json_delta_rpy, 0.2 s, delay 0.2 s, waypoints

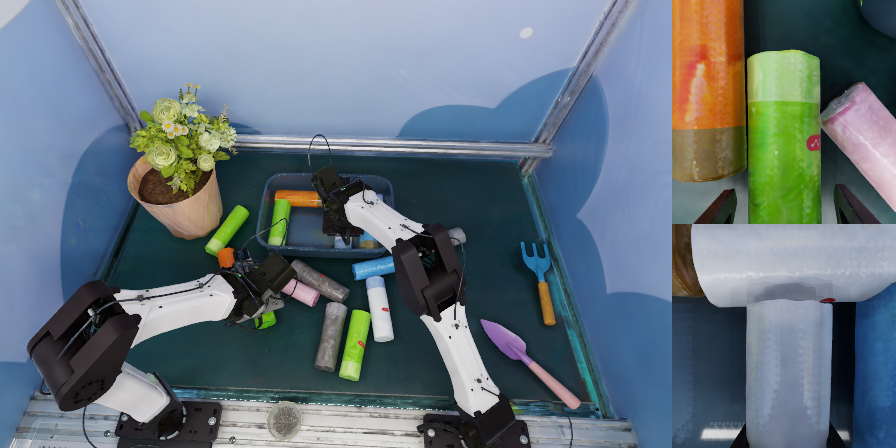R 463 -28 33, 35 0 -94, 0 -100 0, 36. L 254 163 37, 40 15 -90, 40 -92 3, 63. Camera -96 -42 870, 56 4 -82, 5 -100 -1

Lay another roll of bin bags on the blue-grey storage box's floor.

{"right": {"position": {"x": -0.2, "y": -8.3, "z": -7.6}, "rotation": {"roll": -0.1, "pitch": 0.3, "yaw": -0.4}, "grip": 0.28}, "left": {"position": {"x": -2.3, "y": 6.2, "z": -10.3}, "rotation": {"roll": 1.3, "pitch": 0.4, "yaw": 0.5}, "grip": 0.30}}
